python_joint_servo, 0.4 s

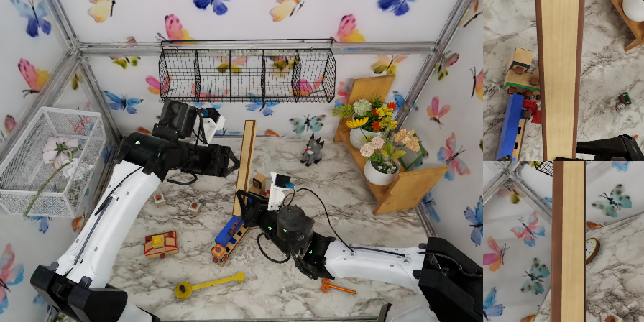R joints 54 88 46 39 19 45, 298 57 246, 79 61 -7, 41 -60 -69, 16. L joints -23 88 104 -64 25 -12, 323 95 340, 41 -61 -68, -45 -79 43, 53. Camera -120 62 867, 65 0 -76, -1 -100 0
right.servo_j([0.951, 1.529, 0.799, 0.675, 0.340, 0.780])
right.gripper.move(0.016)
left.servo_j([-0.401, 1.534, 1.808, -1.111, 0.433, -0.218])
left.gripper.move(0.053)

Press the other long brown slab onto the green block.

right.gripper.move(0.000)
left.servo_j([-0.452, 1.578, 1.706, -0.950, 0.400, -0.259])
left.gripper.move(0.054)
